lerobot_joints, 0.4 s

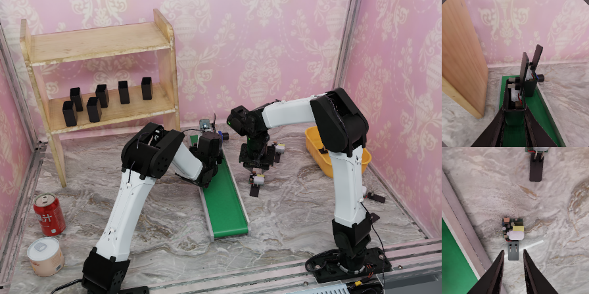R joints 31 106 76 -49 16 51, 351 -154 68, 30 -14 -94, -39 -92 1, 31. L joints -41 132 75 40 -35 -9, 498 -9 77, 97 -9 -24, -9 -100 -1, 28. Camera -587 152 852, 80 -16 -58, -20 -98 0
{"right_j1.pos": 30.8, "right_j2.pos": 105.6, "right_j3.pos": 75.7, "right_j4.pos": -48.5, "right_j5.pos": 15.9, "right_j6.pos": 51.2, "right_grip.pos": 33, "left_j1.pos": -41.2, "left_j2.pos": 132.2, "left_j3.pos": 75.1, "left_j4.pos": 40.2, "left_j5.pos": -35.3, "left_j6.pos": -9.2, "left_grip.pos": 29}

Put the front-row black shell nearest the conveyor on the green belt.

{"right_j1.pos": 30.8, "right_j2.pos": 105.6, "right_j3.pos": 75.7, "right_j4.pos": -48.5, "right_j5.pos": 15.9, "right_j6.pos": 51.2, "right_grip.pos": 33, "left_j1.pos": -40.6, "left_j2.pos": 133.6, "left_j3.pos": 76.0, "left_j4.pos": 40.9, "left_j5.pos": -36.4, "left_j6.pos": -9.2, "left_grip.pos": 23}
